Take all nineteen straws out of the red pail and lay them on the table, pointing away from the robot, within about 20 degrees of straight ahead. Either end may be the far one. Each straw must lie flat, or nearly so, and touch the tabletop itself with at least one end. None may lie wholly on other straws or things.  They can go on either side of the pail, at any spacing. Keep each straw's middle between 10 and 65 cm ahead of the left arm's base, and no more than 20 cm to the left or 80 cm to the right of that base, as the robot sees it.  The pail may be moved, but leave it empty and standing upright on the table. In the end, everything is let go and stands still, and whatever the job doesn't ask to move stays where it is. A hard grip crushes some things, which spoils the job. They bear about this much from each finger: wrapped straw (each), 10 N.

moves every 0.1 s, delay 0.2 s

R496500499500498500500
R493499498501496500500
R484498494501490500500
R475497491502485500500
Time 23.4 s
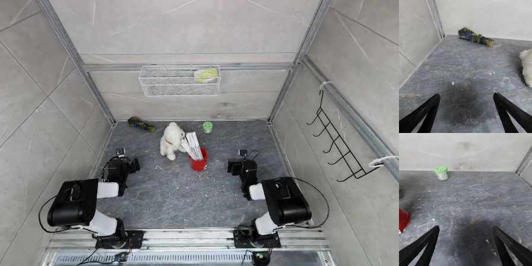C550 R553707377492541591600503507094 L398707377483544588598500520094

R464494489503479500500
R457489488505475501500
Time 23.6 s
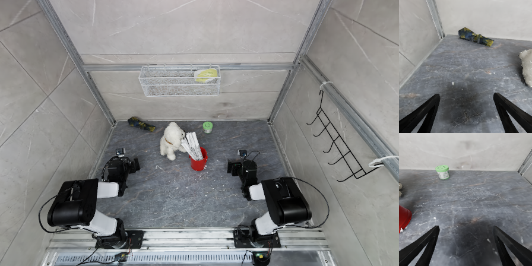C550 R552708376489542590599503510094 L398707377483544588598500520094

R453486487507472501500
R451485486508471502500
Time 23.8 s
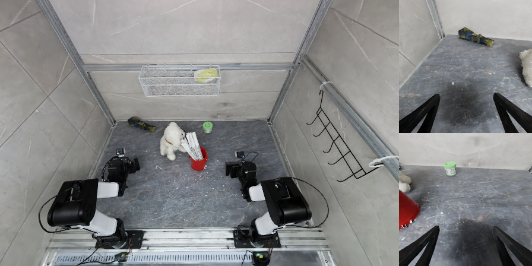C550 R547709374481543588598504520094 L398707377483544588598500520094

R450487485508470502500
R450489485508470502500
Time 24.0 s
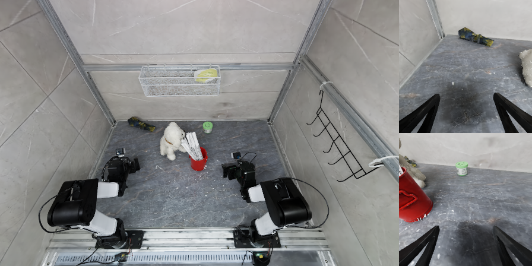C550 R541709372469542586595504532094 L398707377483544588598500520094

R464492488506478501500
R467497489506479501500
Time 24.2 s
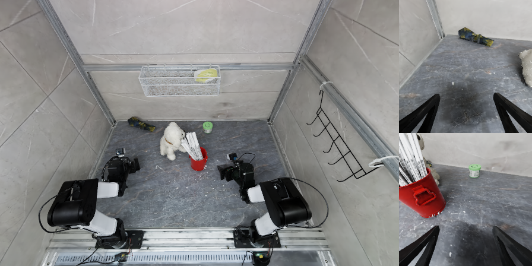C550 R534707370457539582589505544094 L398707377483544588598500520094

R470497491506481501500
R470499491506481501500
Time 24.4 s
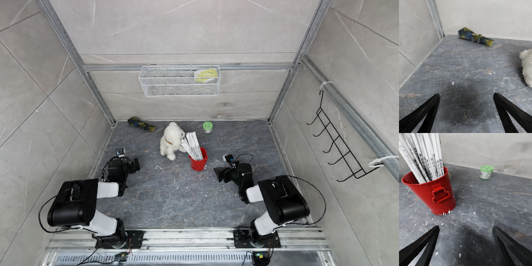C550 R529708368449538577584505554094 L398707377483544588598500520094

R477494494506485501500
R480492497507487502500
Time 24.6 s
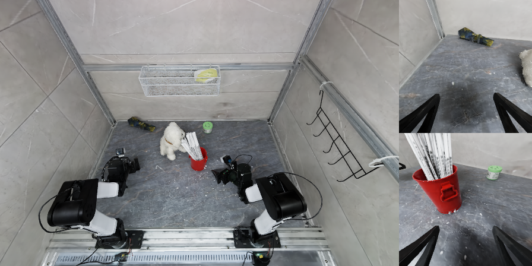C550 R526709366443538573579505560094 L398707377483544588598500520094

R482493498507489502500
R482496499506489501500
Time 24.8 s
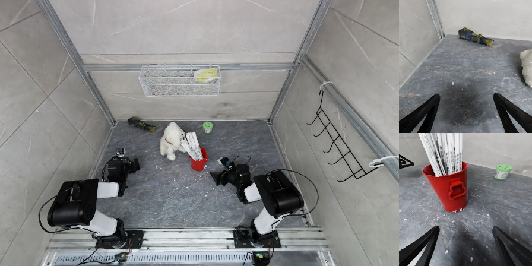C550 R523710365438537569575505565094 L398707377483544588598500520094

R483495499506490501500
R484492501506491502500
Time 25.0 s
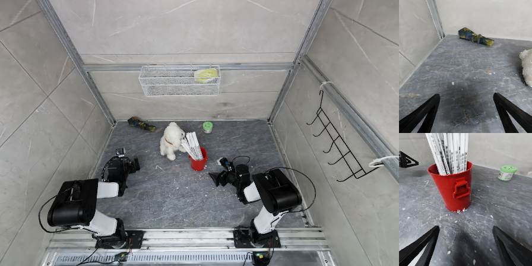C550 R521711364435537566573505568094 L398707377483544588598500520094

R486494501506492502500
R487496501506492502500
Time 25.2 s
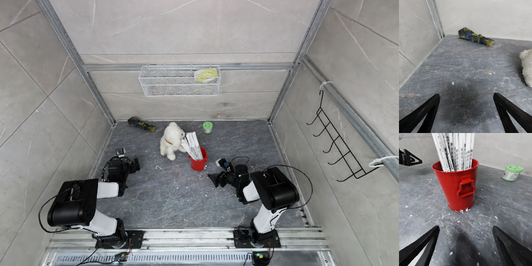C550 R520712363433537564570504571094 L398707377483544588598500520094

R488496501506493501500
R490493502506494501500
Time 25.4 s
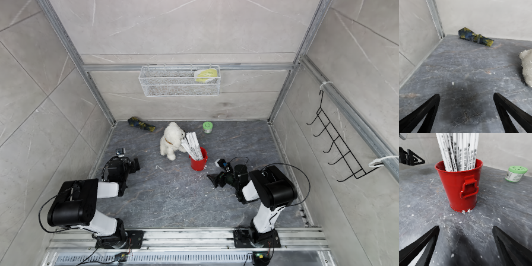C550 R518713363431536563568504573094 L398707377483544588598500520094

R491490503506495501500
R493490503505496501500
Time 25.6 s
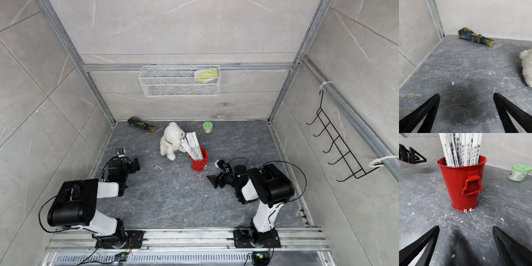C550 R518714362430536561567504574094 L398707377483544588598500520094

R493492503504497501500
R494493502504497501500
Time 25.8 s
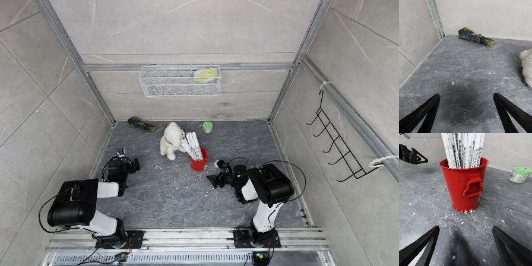C550 R517714363429535561566503575094 L398707377483544588598500520094

R494493503504497501500
R494493503503497501500
R494493502503497501500
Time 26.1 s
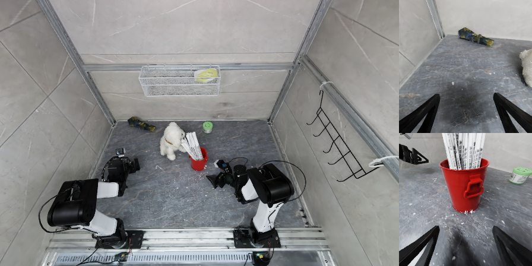C550 R517713363429535561566503575094 L398707377483544588598500520094

R495493502503497501500
R495494502503497501500
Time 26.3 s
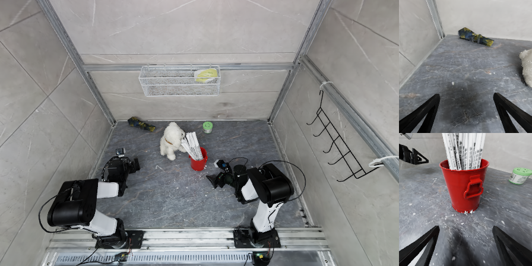C550 R517713363429535561566503575094 L398707377483544588598500520094

R495494502503497501500
R495494502503498501500
R495494502503498501500
R495494502503498501500
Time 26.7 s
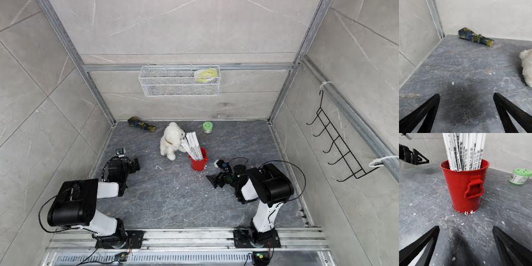C550 R517713363428534561566503575094 L398707377483544588598500520094

R495494502503498501500
R495495502502498501500
R496495502
R497495502
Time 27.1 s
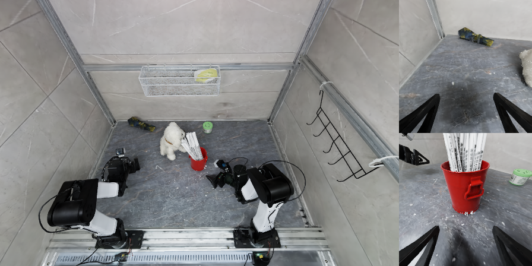C550 R517713363428534561565502576094 L398707377483544588598500520094

R497496502
R497496502
R497496502
R497496502
R497496502
R497497501
R498498500
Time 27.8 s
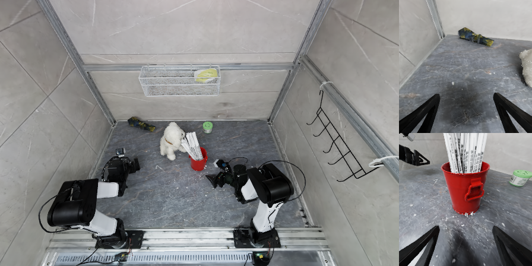C550 R516712363428533561565502576094 L398707377483544588598500520094

hold
hold
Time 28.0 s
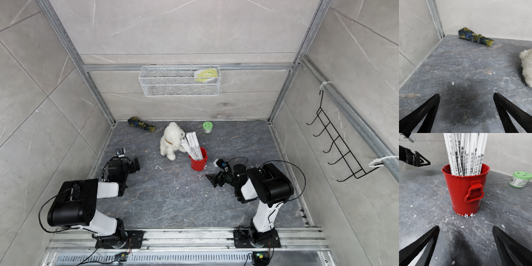C550 R516712363427533561565502576094 L398707377483544588598500520094

R494501504
R489502509
R480505518
